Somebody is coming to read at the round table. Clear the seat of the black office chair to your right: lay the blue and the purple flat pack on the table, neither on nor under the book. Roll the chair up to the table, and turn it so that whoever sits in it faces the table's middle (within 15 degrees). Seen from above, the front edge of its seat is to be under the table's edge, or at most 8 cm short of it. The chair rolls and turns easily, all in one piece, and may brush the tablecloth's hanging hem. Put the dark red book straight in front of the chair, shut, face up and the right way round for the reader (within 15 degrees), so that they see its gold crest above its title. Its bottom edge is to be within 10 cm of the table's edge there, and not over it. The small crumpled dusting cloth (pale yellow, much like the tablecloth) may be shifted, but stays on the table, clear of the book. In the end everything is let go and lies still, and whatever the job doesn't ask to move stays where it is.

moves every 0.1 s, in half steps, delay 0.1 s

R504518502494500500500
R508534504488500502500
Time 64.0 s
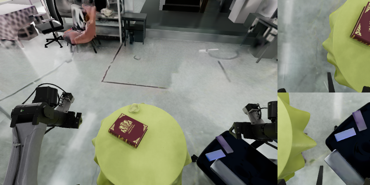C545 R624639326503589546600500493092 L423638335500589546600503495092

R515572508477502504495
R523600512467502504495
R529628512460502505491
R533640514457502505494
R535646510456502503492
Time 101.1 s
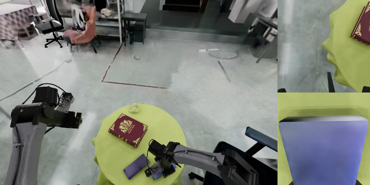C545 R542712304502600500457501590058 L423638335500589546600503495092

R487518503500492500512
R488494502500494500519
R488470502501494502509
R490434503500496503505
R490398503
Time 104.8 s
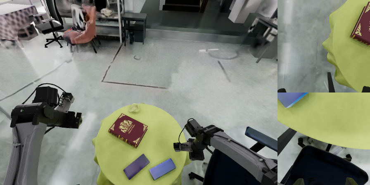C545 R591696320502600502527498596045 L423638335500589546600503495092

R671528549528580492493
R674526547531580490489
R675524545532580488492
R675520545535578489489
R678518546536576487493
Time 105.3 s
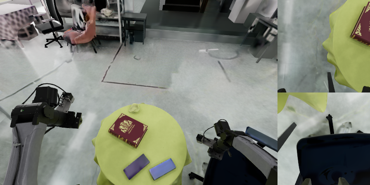C545 R621700325507599511568488572030 L423638335500589546600503495092

R682520545535574486490
R684524543535572486493
R686528539535570489489
R691520542536570487492
R695510547542568488491
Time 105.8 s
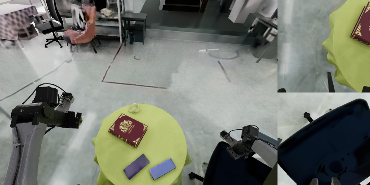C545 R654705327519596520592476532014 L423638335500589546600503495092

R697500553546568487495
R699500549551566489500
R698502542551566489500
R700506535555566490493
R699508528555568490493
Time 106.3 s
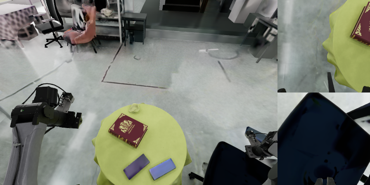C545 R689708330532590530595471486000 L423638335500589546600503495092

R701508521558568490500
R702508515560568491500
R701508508563566488500
R698508502563566488500
R686506497561560485500
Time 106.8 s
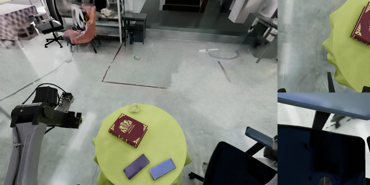C545 R723714329547580538579480442000 L423638335500589546600503495092

R676504494560556484500
R654500495553548482500
R638496496548542480500
R610492496540534482500
R591490496534526481500
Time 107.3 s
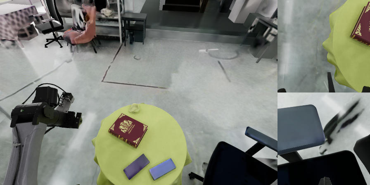C545 R748717327562567540559494420000 L423638335500589546600503495092

R566490497525520484500
R548490498520514486500
R537494497514510488500
R536494499511508488500
R533496498511508488500
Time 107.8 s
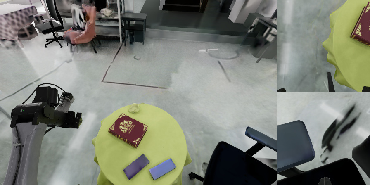C545 R752716327565564541555498416000 L423638335500589546600503495092

R531500497511508488500
R526500496508506491500
R523494496507506489500
R520482499505504490500
R514478501504502492500
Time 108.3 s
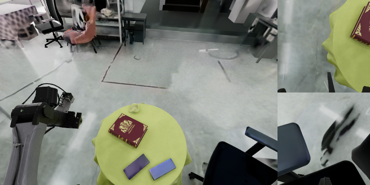C545 R755718327568560542552500415000 L423638335500589546600503495092

R507486502500500494500
R501494502
hold
hold
hold
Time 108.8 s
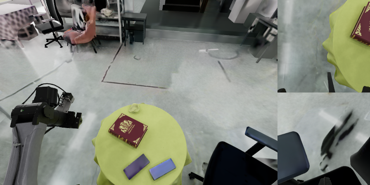C545 R757716327570558542552500415000 L423638335500589546600503495092

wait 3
R505516503
R514532504
R529560512
R534590516
R536604517498502504500
R534600518
R529574522
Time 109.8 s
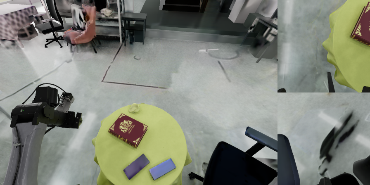C545 R766730331571556543552499414000 L423638335500589546600503495092

R524554525
R505540530496500508500
R487538534498498510500
R467542541498496513500
R458546543497492515500
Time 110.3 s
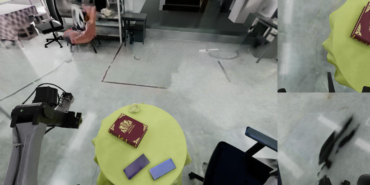C545 R769731337572554544553498415000 L423638335500589546600503495092

R455546543499492517500
R457544542500490516500
R452542546500488516500
R446542559500484516500
R434542574500482516500
R423542589500478516500
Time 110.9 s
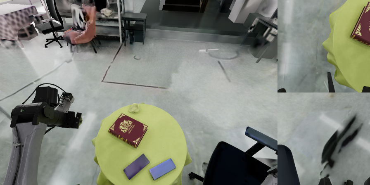C545 R768732339572554544553498415000 L423638335500589546600503495092

R409542609500474516500
R395542626501470517500
R377540649503464516500
R360540669504458517500
R343540686506450519500
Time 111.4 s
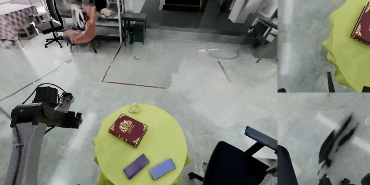C545 R767732340574555540551494414000 L423638335500589546600503495092

R331538699507446520500
R319536707507442520500
R317526705508440519500
R313524701508440519500
R312524689507442520500
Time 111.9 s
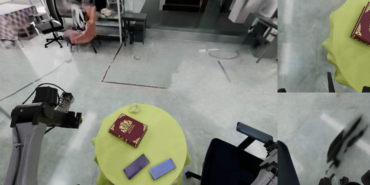C545 R755734358569555547560494420000 L423638335500589546600503495092

R316524675505444522500
R320522658504446520500
R325520643503450521500
R331520628501454520500
R336518616500456518500
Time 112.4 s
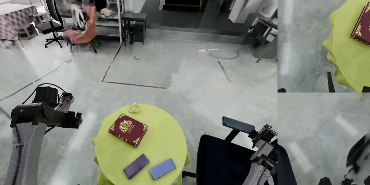C545 R736735381558554561574496432000 L423638335500589546600503495092

R339518608500458518500
R340518602497458518500
R337516599497458518500
R332516598496458517500
R323514601496458517500
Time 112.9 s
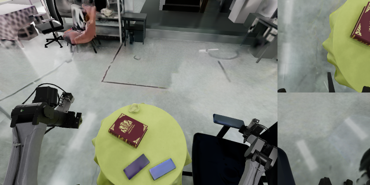C545 R724735391552554566579497439000 L423638335500589546600503495092

R316514601496456517500
R309514602496456517500
R305514600496454517500
R302514597496454517500
R305514592496454517500
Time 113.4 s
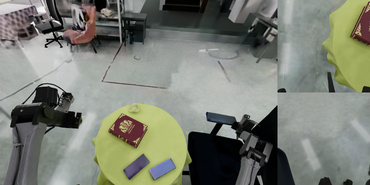C545 R710735402546554570585497447000 L423638335500589546600503495092

R312514584496456517500
R322514575493458516500
R334514565493460516500
R351514553493464516500
R367514545493468514500
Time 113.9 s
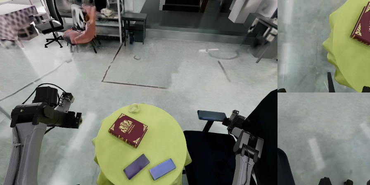C545 R696735411539554575590497455000 L423638335500589546600503495092

R394512530493474514500
R419512519492480512500
R446506501492486509500
R464500489491492508500
R470482471491492508500
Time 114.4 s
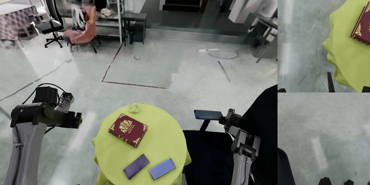C545 R692735412537555575591497458000 L423638335500589546600503495092

R472464455491494508500
R467434446494492508500
R466404448497490505500
R475384461503492500500
R484374475507492496500
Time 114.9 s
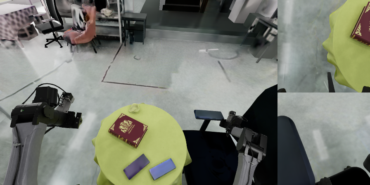C545 R686727402533561572591499459000 L423638335500589546600503495092

R493404485507494496500
R494446490504494499500
R492476491
R489486491500494503500
R491484492
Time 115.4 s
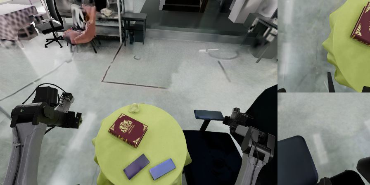C545 R687720401534558574591499459000 L423638335500589546600503495092

R491482492
R493480495
R497474500
R500476503
R498488501
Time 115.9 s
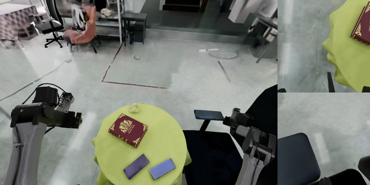C545 R686717401532557575592499461000 L423638335500589546600503495092

R499504498
R499512496
R499512496
R499512496
R499512496
R500510497
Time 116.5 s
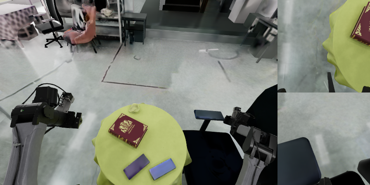C545 R686717400532558575592499462000 L423638335500589546600503495092

R500510497
R499508498
R499508498
R499508498
R483498501498502504514 L506508508497508503500
R467486504496504508507 L512516514493516504500
R426470508494506518507 L519528526490526506492
R391448514494512526500 L527538535485536510492
R351428516493516532508 L530540535485542510491
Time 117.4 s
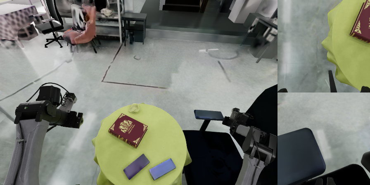C545 R675717400526565572592506461010 L426643339503592540599504484084

R336424514491520536506 L528536536486542512495
R336442492487526537508 L526532533489542512493
R343462473481530540506 L528528534491542511495
R349476455476534539508 L527524532493540511493
R349478449474536538506 L526524533493540511495
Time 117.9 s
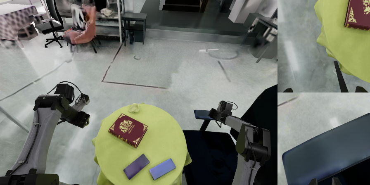C545 R643706402516573566587521456022 L431651344506595529592506462074

R348472445474536535509 L526526533493540511493
R349466442475536532506 L526530533492540509495
R349460442475536532509 L526532533492540509492
R352454447476536531506 L526534533491542511495
R353442460482536531509 L526534533492542512493
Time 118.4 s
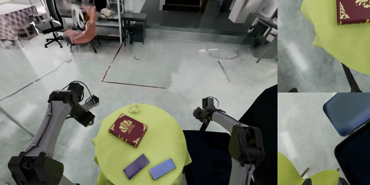C545 R609703393505586551575530442035 L436658349508598520581505442062

R354430467486536530506 L527534532492542512495
R352426471489536530508 L526536530491542511493
R351428469489534530506 L525536529491542511495
R349434468487534532507 L525536526491544511494
R348448464486532533500 L525538523489544512500
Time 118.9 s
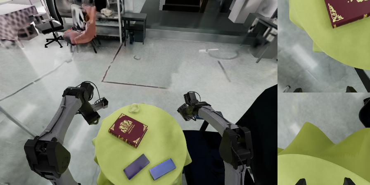C545 R573688389493588547558542431048 L442667355507599511562504422051

R347464456484532534500 L527538522489544512500
R347486449479530534500 L525540521489542512500
R351504445475528532500 L524540516489542512500
R357512446473528530500 L523540515489540512500
R378516446475526526500 L519538513491536511500
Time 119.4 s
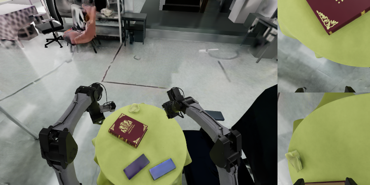C545 R544678382480587545542550424049 L447674358503600504543503410051

R393518449477524525500 L516538510491532511500
R421524460479522518500 L511532507491526508500
R440528470482518513500 L510530505492522506500
R464530483487514506500 L505520503495516504500
R482532489488510502500 L504512502497510503500
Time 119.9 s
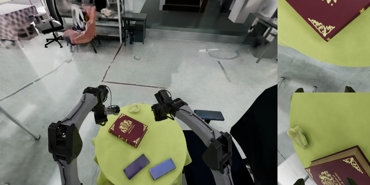C545 R528677375472587541529549418049 L449679360500600501530501405051

R490530495490508498500 L503508497495508504500
R493530495490506498500 L500510494495506504500
R493530495492504496500 L502508493494506502500
R493530495492504496500 L502510493494504502500
R493526495493504498500 L502508493494504502500
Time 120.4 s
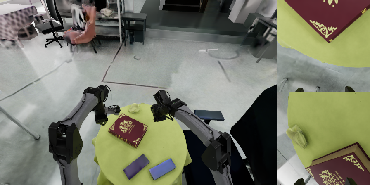C545 R528679375473588540527547416049 L450679361500600502528502404051

R493516495 L499508493494502502500
R496502498 L499506493
R498496501 L498502494
R501496502 L498498494
L499498493
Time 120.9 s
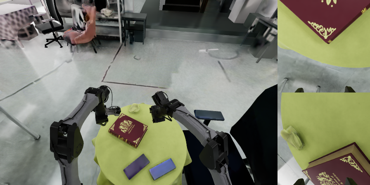C545 R527680374473588539526545415049 L450680361499600501527501404051

L499498496
hold
hold
hold
hold
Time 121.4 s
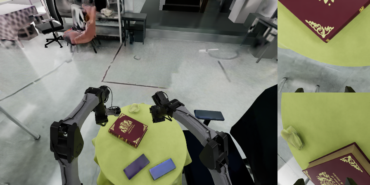C545 R527680374473588539526545415049 L450680360499600499527500404051

R500522497496500495500 L500522500
R499546496492500494500 L500544497
R498584491487500490500 L499584496
R498620488481500487500 L502610499
R496640485477500485500 L505618509509498498500
R488642486478502487500 L508616519514498498500
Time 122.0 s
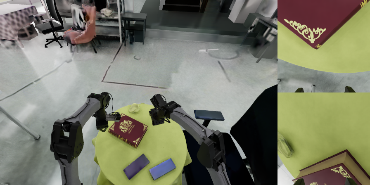C545 R528694372478593530528536411049 L449696355498600492527493404051

R475612489485502492500 L522598529516498497500
R464580489492502496500 L532584531514498498500
R451536495501500504500 L543552535513496497500
R440504501508500509500 L549528529512496495500
R444494505510500512500 L551512523509496492500
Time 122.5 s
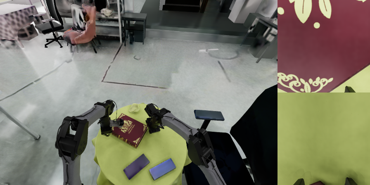C545 R523711368483596521530526408049 L454710357498600495525496403051

R454498505509500511500 L552504521508496488500
R463500503505498509500 L567500517506498479500
R467502499504496507500 L580500511505502472500
R479502497501494504500 L590500505504502471500
R486502499500494503500 L601498501504502468500
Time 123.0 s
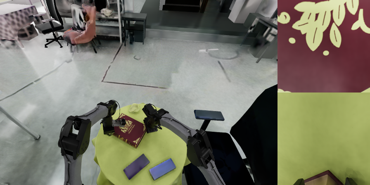C545 R521710369482595525528529409049 L455710359496600497529498404051

R497504497497492500500 L612498496505502469500
R510504497496490498500 L620500493504502468500
R523504496495488494500 L624500489504500468500
R530504495494486492500 L626500485504498468500
R535504494492486491500 L631500481501498467500
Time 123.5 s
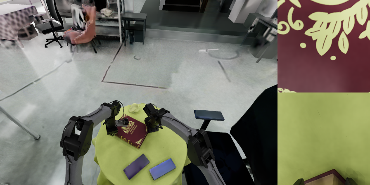C545 R524710369484596523531527409049 L461709358495600499533501406051

R537502495492484491500 L637500478501498465500
R542500493489484491500 L642500476502496462500
R542498491491482492500 L645500476502496462500
R540496492491482492500 L648500477502496462500
R542496491491480492500 L651500477502494462500
